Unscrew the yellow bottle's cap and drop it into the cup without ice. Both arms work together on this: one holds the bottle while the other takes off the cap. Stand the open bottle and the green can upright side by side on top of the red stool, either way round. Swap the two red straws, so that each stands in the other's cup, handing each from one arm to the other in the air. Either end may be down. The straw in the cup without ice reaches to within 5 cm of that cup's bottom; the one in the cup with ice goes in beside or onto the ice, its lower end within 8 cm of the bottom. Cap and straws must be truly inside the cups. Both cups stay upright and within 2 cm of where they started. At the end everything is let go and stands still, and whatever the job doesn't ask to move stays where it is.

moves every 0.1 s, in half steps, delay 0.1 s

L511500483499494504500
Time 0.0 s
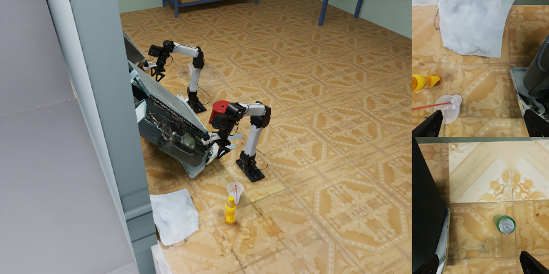C540 R407790760460589479457502590094 L507787565458588477454502589095

L521502467498490506500
L549502430493478514500
L566496407486470520500
L591492391479466529500
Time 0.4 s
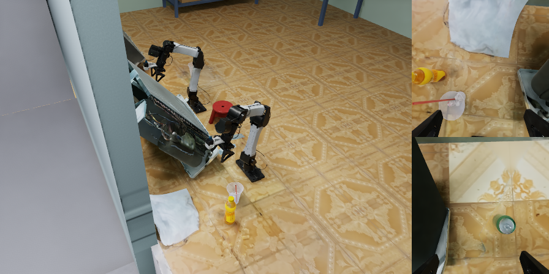C540 R407790760460589479457502590094 L514790557461588472444501583095

L599488387473468533500
L608500390467474533500
L608504397462480533500
L605522404455492535500
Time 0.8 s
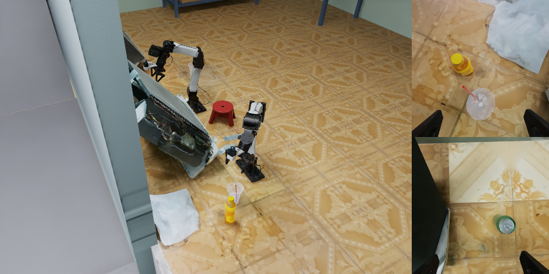C540 R407790760460589479457502590094 L536793540462581455422499563095

L602530407449502535500
L576558415443522534500
L552574415436540534500
L516594416436556536500
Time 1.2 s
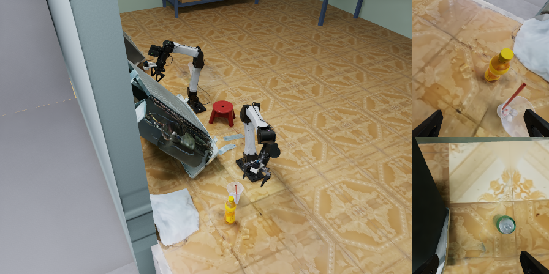C540 R407790760460589479457502590094 L557808528456567440416492553095

L494602417434564536500
L469592427433564533500
L457580437434562529500
L441564451440554525500
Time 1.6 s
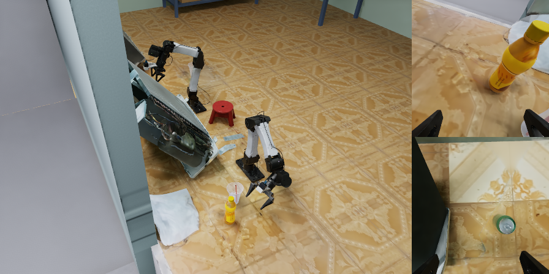C540 R407790760460589479457502590094 L558834518431547445432484572095

L432556460447548523500
L429536474455540518500
L438522484465532515500
L463496491471520511500
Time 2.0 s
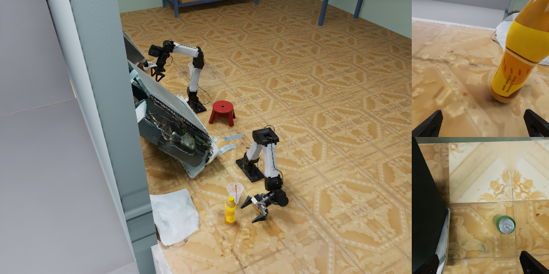C540 R407790760460589479457502590094 L550848512417532454449491585095

L479486499479514510500
L486482503486510510500
L487488506492510510500
L488492509497508509500
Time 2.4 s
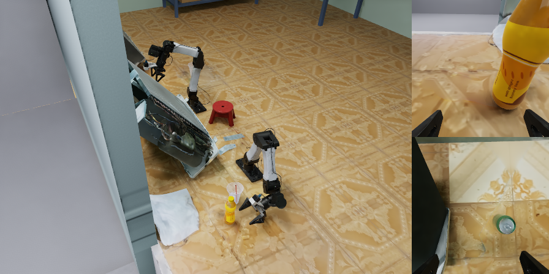C540 R407790760460589479457502590094 L548848510415527455453499588095

L488494510498508510500
L490494509499506508500
L491496507501506504500
L494500506
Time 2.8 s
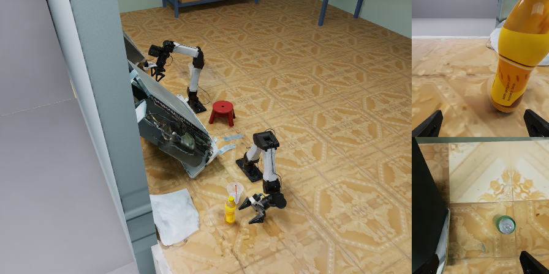C540 R407790760460589479457502590094 L547847510413524456455499589095

L497502503
hold
hold
L501498496
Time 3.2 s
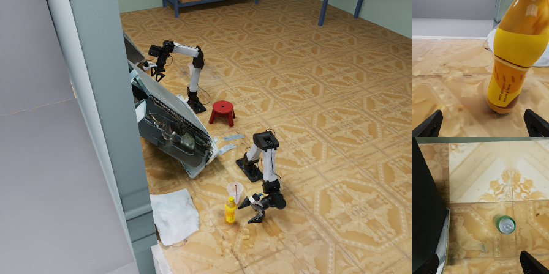C540 R407790760460589479457502590094 L546847511412523458456497590095

L502498494
L502498494
L501498496
hold
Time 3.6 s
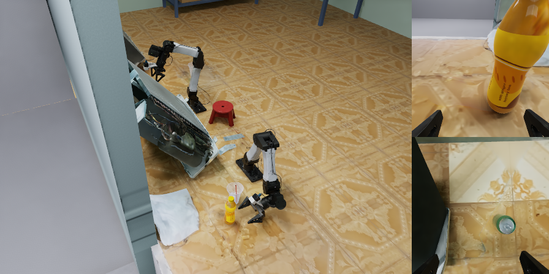C540 R407790760460589479457502590094 L546847511412523458456498590095

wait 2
L484508503497504503500
L468516505496508505500
L447526511497516509500
L434530517497520514500
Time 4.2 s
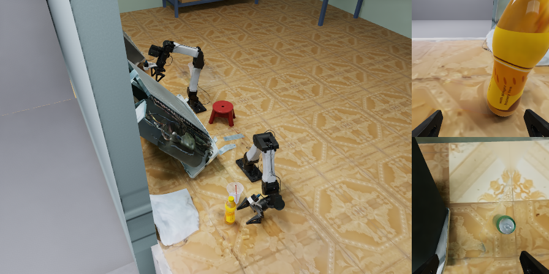C540 R407790760460589479457502590094 L543849511411522460459499591095

L431524515495520515494
L431516513493520514494
L440504508491516512493
L448494502492514510500
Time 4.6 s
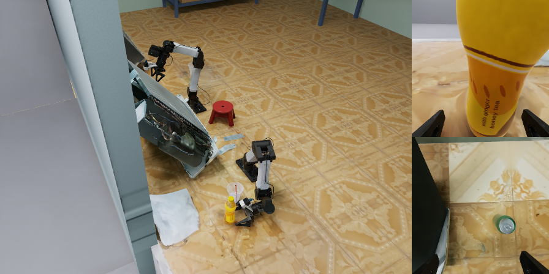C540 R407790760460589479457502590094 L531855513406517471470496595089

L470490502494508506460
L487490502496504505460
L499492502497500503460
L502494501497500501460
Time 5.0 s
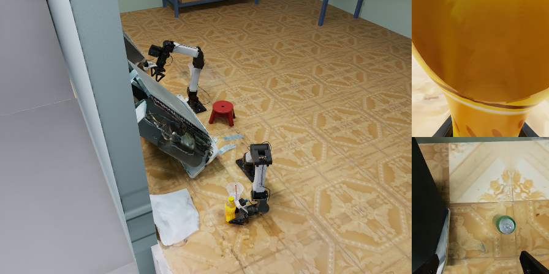C540 R407790760460589479457502590094 L526855513404514475475497597057

L502494501497500501460
L501494503497500501460
L508476495497498501490
L515460488497494501490
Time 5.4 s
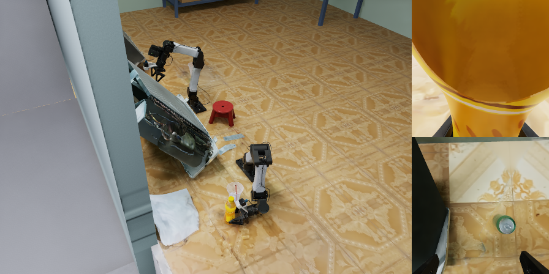C540 R407790760460589479457502590094 L526855513404514475474497597056

L528418476497490501490
L539376463496486501490
L547334458492480499490
L548318456492478499490
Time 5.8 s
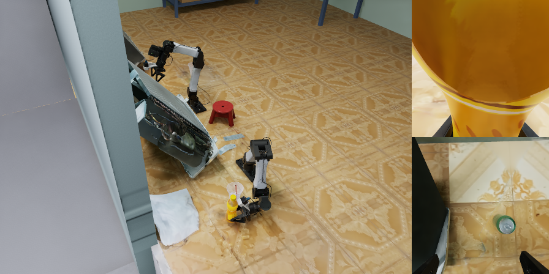C540 R407790760460589479457502590094 L529846511405513472471495595056

L539310469496474499490
L531310479500472500490
L524308494502470501490
L519302501502468501490
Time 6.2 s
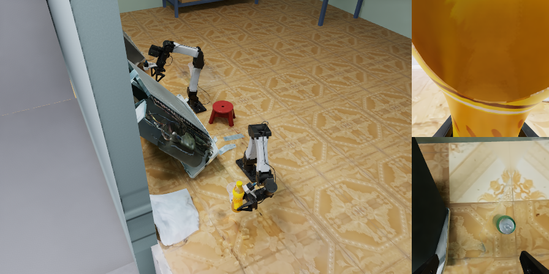C540 R407790760460589479457502590094 L533818508409512461461499592056

L503310527502466501490
L485320554503464499490
L467348590503466499490
L452370614502470501490
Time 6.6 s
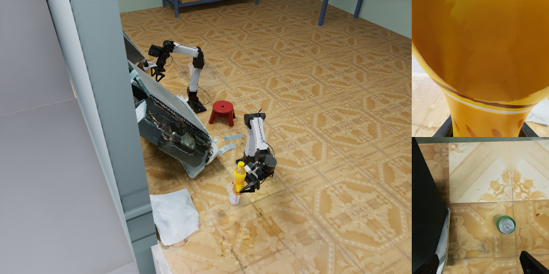C540 R407790760460589479457502590094 L533792514415513449448498586056

L457400635500472500490
L467428643502472501490
L478456649504476499490
L483468647507478498490
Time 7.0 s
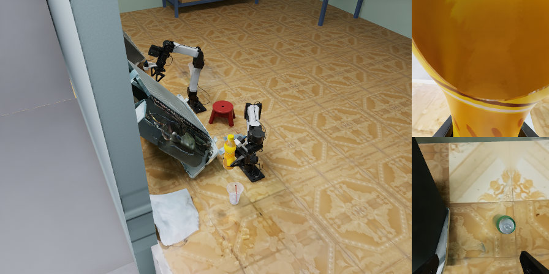C540 R407790760460589479457502590094 L522775539418511444444501583056

L487476646507490498490
L487476646505500498490
L491466648500514500490
L493456648495526502490
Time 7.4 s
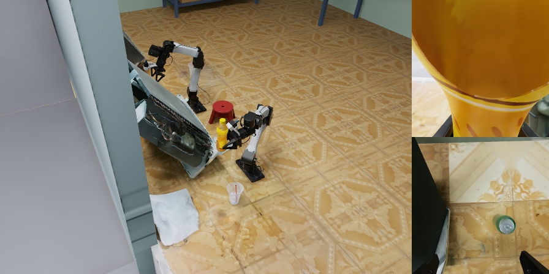C540 R407790760460589479457502590094 L514773569413516454453498588056

R511486500495502509500 L501452643492536505490
R522470499490504516500 L506448636490544511490
R552434498477510534500 L513450617491546514490
R573400497464514551500 L514450607494548517490
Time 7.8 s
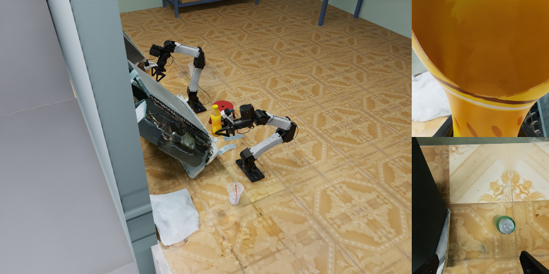C540 R409788760456587478458502591094 L509775601403522493493498600056

R599376481448512560500 L514456603498548518490
R609364463439506563500 L510462612501554520490
R614380433429488544490 L505486625501558515490
R614398416423474525490 L496512628500556511490
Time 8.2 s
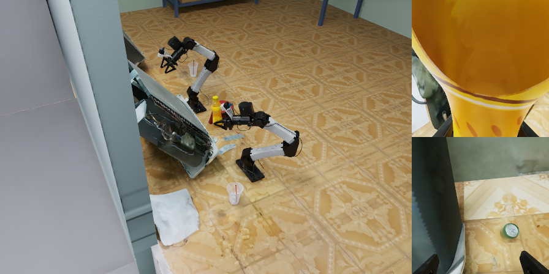C540 R427769758431560461457510590092 L511778624409526532532499595056

R604432408430462494485 L488530632500550506490
R604456408437456475490 L486530631502546507490
R601476422454458458487 L486526631505540510490
R605488428466456447492 L488520632508536514490
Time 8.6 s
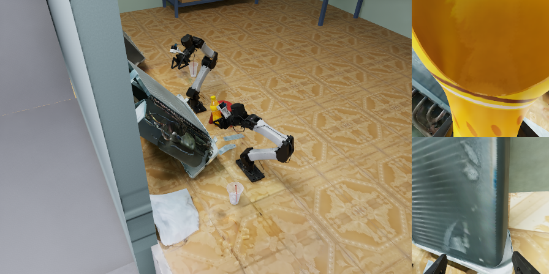C540 R449760741451543424432536564074 L513796647430542558564498577056

R607506435487462438490 L491518635510532514490
R613520430503462433493 L490518639510530514490
R631544422527462433492 L490516639512526515490
R631562426545472435500 L488520643512522515490
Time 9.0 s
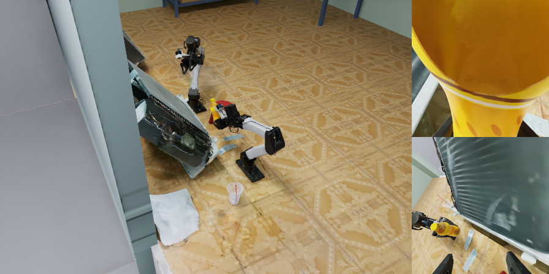C540 R469762729489548413431559541061 L516816668451556567580498560056

R637578433562484446500 L494512638515520516490
R639586440574492455500 L495506637515518516490
R634588453577502470500 L489482611521512518490
R623588466577510481500 L484460592523506519490
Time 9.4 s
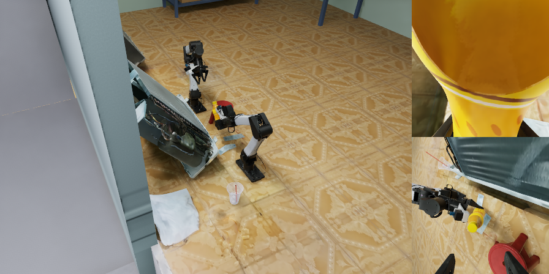C540 R493774715517573434439560551058 L521834686467566567589498546056

R594568487560512492500 L473424569530500522490
R563544504544512497500 L467406556534496523490
R524516515524512498500 L466400547534494523490
R506502517513510498500 L466406541530494522490
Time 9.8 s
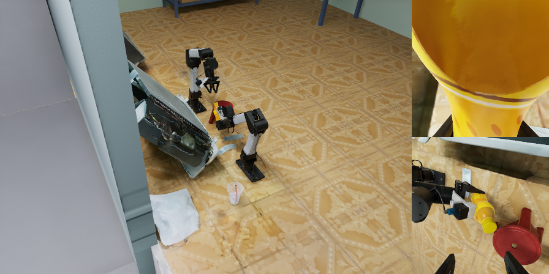C540 R510787709520590460442543569058 L522838691470567568590498543056

R496498516509506499500 L467410537529494521490
R498498512506504500500 L469412538527494520490
R498500510 L472420535525494518490
R499502508 L478438524520496514490
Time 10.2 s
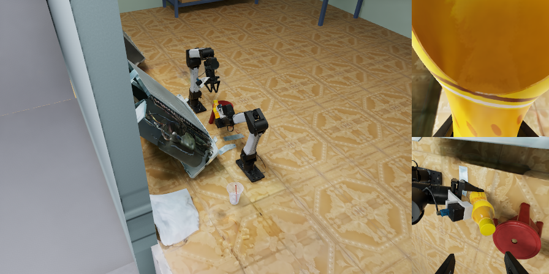C540 R511786710519591462445542572058 L520834694467562571590498544056

R500502506 L488460510514498509490
L495480502507498505490
L496492499
hold
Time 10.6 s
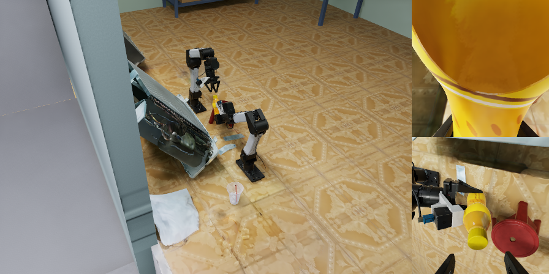C540 R510787711519591464445540573058 L518827696463555575589500545056

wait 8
L503504499
R507516492496500501493
R514530486494500500493
R519544482491502501490
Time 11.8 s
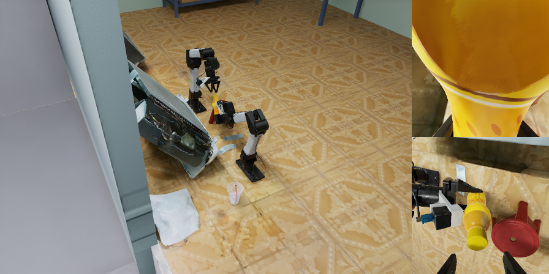C540 R511788711519592464444540573053 L518827697462554575589500545056

R519538477487504500494
R513516481486504497460
R504498484486504497460
R496490494490504498472
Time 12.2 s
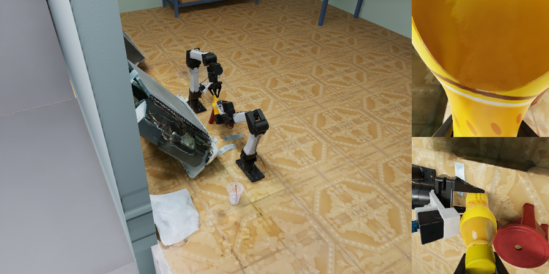C540 R515795709518591464443540572028 L518827696462555575589500545056

R493490495490504498473
R493490495492504499473
R493490495492504499490
R493490495488482509490
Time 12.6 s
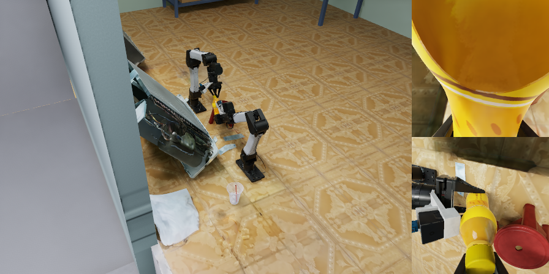C540 R515795709518591463444541572027 L518827696462555575589500545056

R495490496485462518490
R495490496477422534490
R497488497471388549490
R499488497467364560490 L504502501
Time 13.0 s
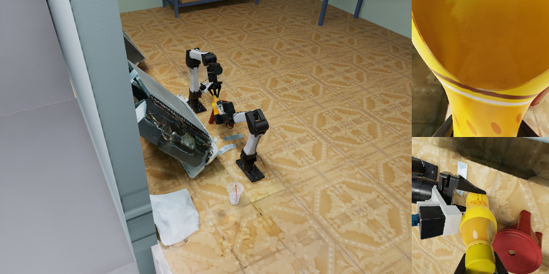C540 R514795709517591462429538559027 L517827696461555574589501546056

R501488496466354564490 L504502501
R502488494465350566490 L504504501
R504488495465346566490 L504506499
R506488494465346566490 L503508499
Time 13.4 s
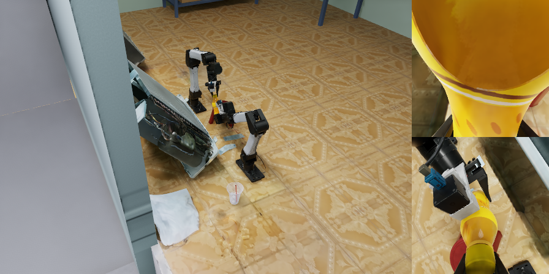C540 R513795709516591461401516496027 L518826697462554575589500545056

R508488495465346566490 L501508498
R508488495468346565490 L499508497
R511490493468346565490 L497508497
R515492495470344564490 L497506497
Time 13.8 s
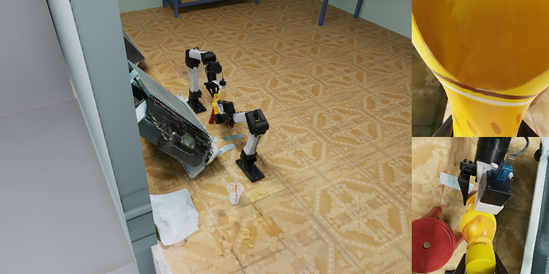C540 R512794709514590460429481432027 L518826697463554575590500544056

R515492495470344564490 L496504499
R516492497476364555490 L498504499
R515492499482386544490 L496504499
R514480509489422526490 L496504499
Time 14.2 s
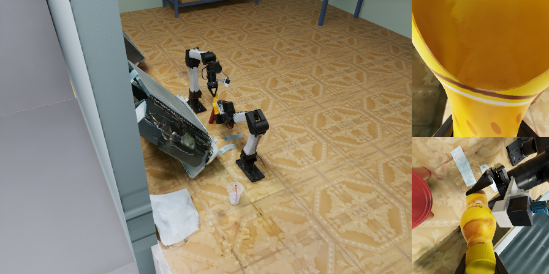C540 R512793709513590458495458409027 L518827697463554576590500544056

R511468517496450511490 L496504499
R509460522501470503490 L496504499
R507458528504482499490 L496504499
R507482528509486499490
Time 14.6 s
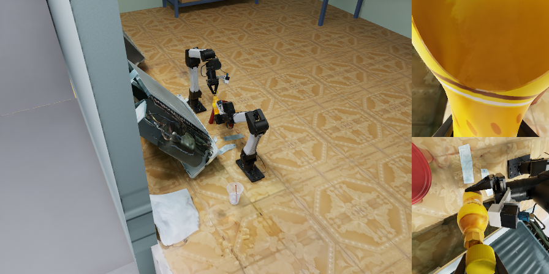C540 R512787709515587454519452415027 L518827696463555575589500545056

R508504524515488501490
R508518520516490502490 L502496501
R509516516515492499490 L502496501
R512514513513492498490 L502496501
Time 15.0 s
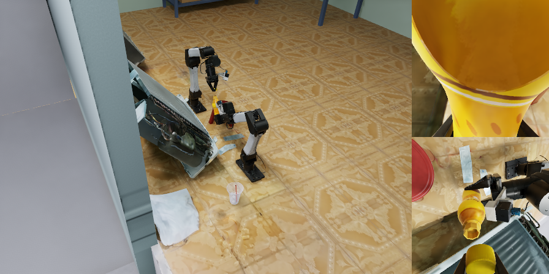C540 R511784711515587454521451415027 L518828696462555574589500545056

R513514511511492498490
R512512509511492498490
R508508507507494498490
R505504504
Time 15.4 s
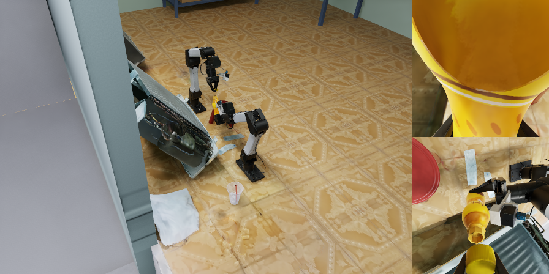C540 R512786712517589458523455414027 L518828696462555574589500545056

hold
hold
hold
hold
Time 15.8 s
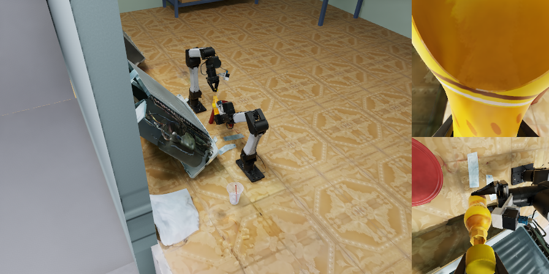C540 R513786712518590460524456413027 L518828696462555574589500545056

R482494502492508497490 L502484511509502505490
R464490504488514493490 L504472523516504508490
R429478513472528483490 L509448550533508514490
R400462519458542476490 L518428575548512520490
R378450524446554472490 L525428601554516522490
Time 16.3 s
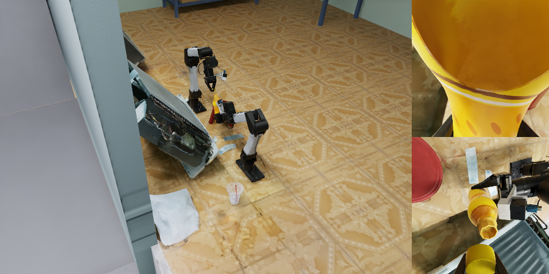C540 R506786714518587454517451414027 L519824699462549579590500543056

R375442522439562469490 L530436617554518520490
R372450517443570471490 L537456622550520516490
R374458514448574473490 L538460623546520515490
R375460516454578475490 L541454621545518512490
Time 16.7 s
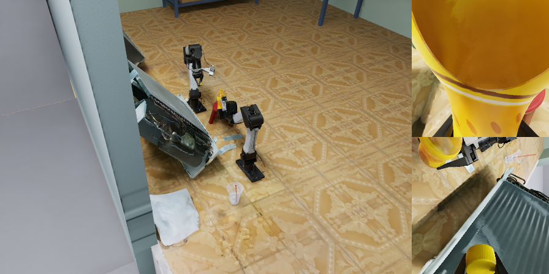C540 R484780723508568427482429431027 L524824715468532589594499534056

R378464519458578476490 L544448618545518510490
R383466530460580477490 L539464591540514508490
R384468537461580477490 L529486562530510507490
R390472545463580480490 L516496533522506504490
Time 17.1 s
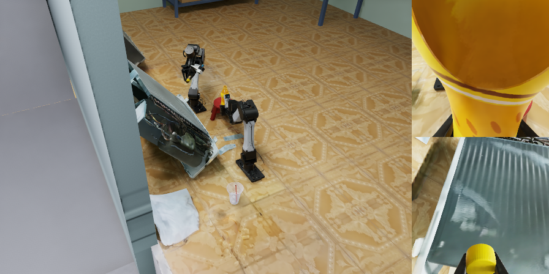C540 R463776729479554419450422461027 L530824730474518595596498526056

R392476552464582481490 L507500522516504504490
R401478562466580481490 L507496515512502502490
R403478569466580483490 L508494514510502502490
R411482576467582486490 L507492511508502501535
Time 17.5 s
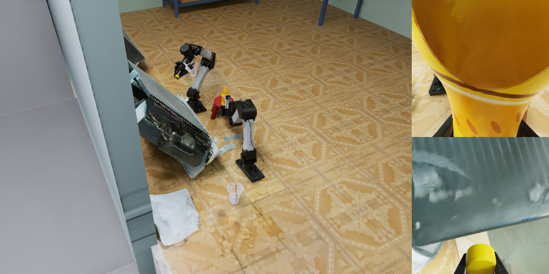C540 R445775740447548430434425499027 L530825733475513596597498526056

R417486581467580486490 L509492510508504501535
R424488587468580488490 L509496510506504500529
R423488600467586490490 L509522503
R430492604469584493490 L508538501489502496500
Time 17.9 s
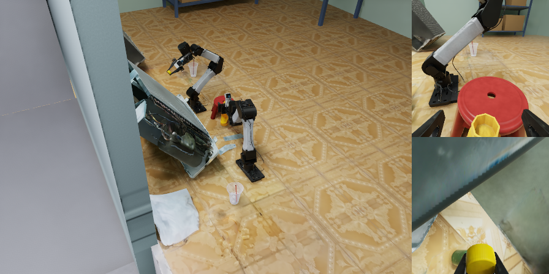C540 R432774755424547455436433538027 L530819734475504597597498525090

R431496607468584495490 L506542500486502497500
R432502616468584495490 L509538482484502496500
R435506619468584495490 L513534464484502498500
R442508630467584497490 L522524429482502498500
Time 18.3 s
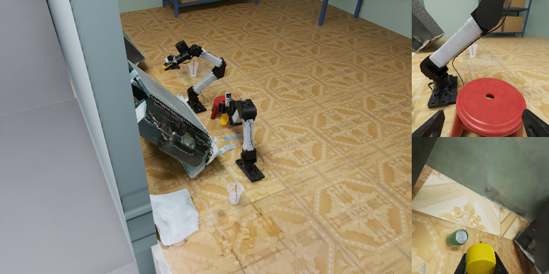C540 R423775774413548488459443571027 L531819733475504597597498525090

R448510632468582499490 L527506401481502499500
R457512648470584502490 L528492406483502500500
R465514653471582504490 L522498423485502501500
R477518668471584504490 L515524454481502499500
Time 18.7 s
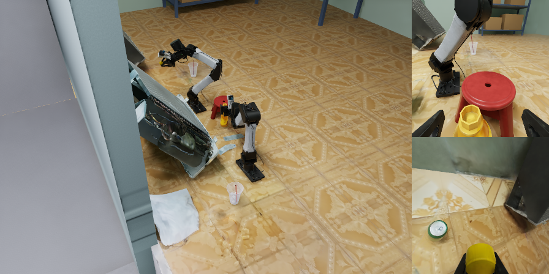C540 R416779796418554521494456590027 L534814720475505597597498525090

R486520672472584507490 L510550474477502500500
R498518676473580509490 L507554486477502500500
R508512677477578511490 L507550488481502499500
R523504681480576514490 L507544488483502500500
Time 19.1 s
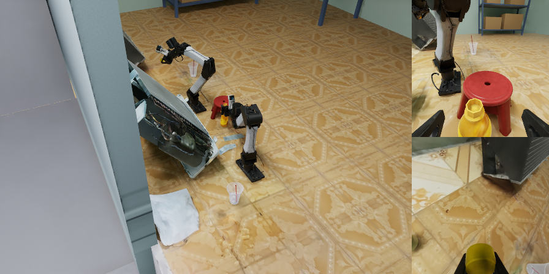C540 R416787824437564544533471590027 L535814717475507597597498525090

R530502679483572513490 L507542488485502501500
R550502673486570514490 L505534491487502500500
R557504670486568514490 L504520495492500499500
R575510663487566512490 L503506497
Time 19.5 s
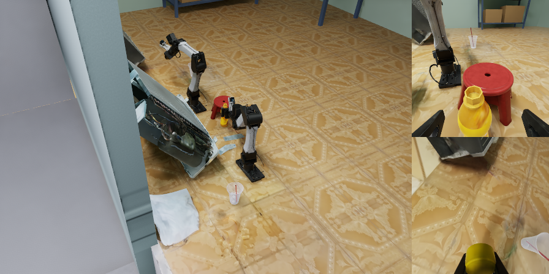C540 R423793853458572555566482573027 L536819716476513596597499525090

R585510659487566512490
R601512650488564510490 L499496497
R613514641488562510490 L496494499
R624522626486562510490 L498496499
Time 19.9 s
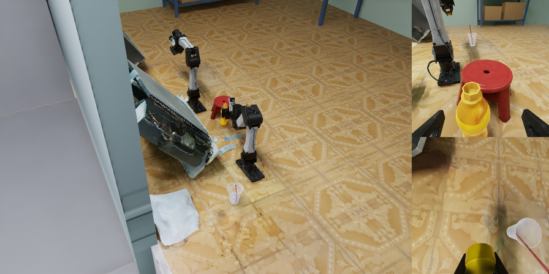C540 R437798879475577559587491548027 L536820716476514596597500524090

R631530614484560509490 L498496499
R626548597480554508490 L496498499
R622564585477550504490 L497498501
R591592561471538502490
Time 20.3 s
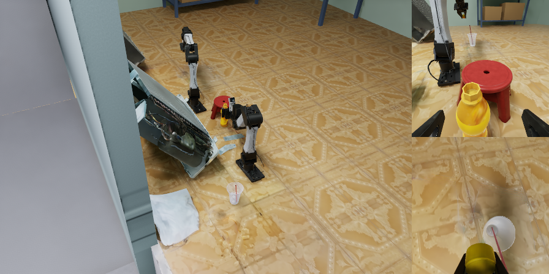C540 R458804898490582557598498521027 L536819716476514596597500524090

R563610542468528501490
R532600522473516499490
R519580513479510499490
R510538508490506498490
